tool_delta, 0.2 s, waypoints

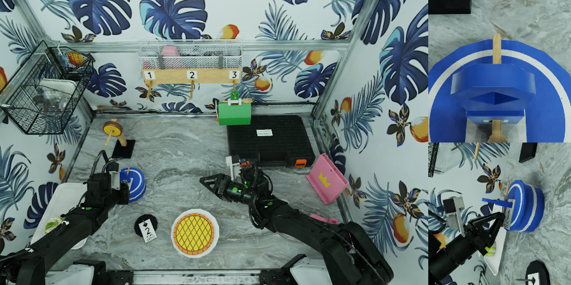R -26 711 397, -88 23 41, 33 93 18, 47. L -345 812 439, 1 66 75, 100 0 -2, 20. Camera 898, 0 78 63, 100 0 0

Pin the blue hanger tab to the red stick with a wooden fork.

R500500500500500500501 L501499502500498500488
